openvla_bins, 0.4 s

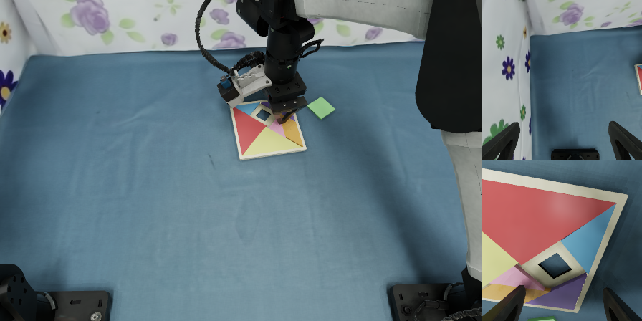R 70 -117 607, -1 47 88, -31 -84 45, 80. L -331 -161 283, -3 2 100, 100 1 3, 94. Camera 497, 3 -47 -88

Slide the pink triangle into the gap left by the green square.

128 128 128 128 128 128 220 128 128 128 128 128 128 255
